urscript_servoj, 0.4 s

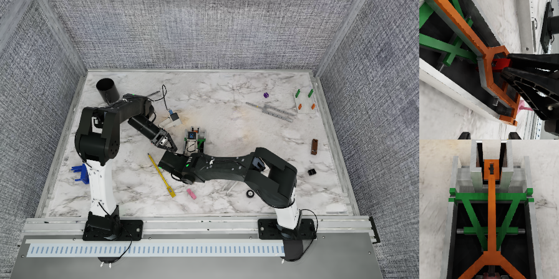R joints 67 112 72 -30 41 62, 266 30 57, 71 -4 -71, -5 -100 0, 13. L joints -11 126 86 -77 55 49, 290 106 67, -42 -75 -52, -51 -28 82, 28. Camera -144 -15 923, 48 -2 -87, -1 -100 2
servoj([1.1652, 1.9590, 1.2601, -0.5319, 0.7210, 1.0808]) # right
rq_move(220) # right
servoj([-0.1922, 2.1928, 1.5004, -1.3435, 0.9513, 0.8545]) # left
rq_move(178) # left

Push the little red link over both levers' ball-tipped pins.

servoj([1.1553, 1.9680, 1.2707, -0.5318, 0.7128, 1.0760]) # right
rq_move(255) # right
rq_move(177) # left
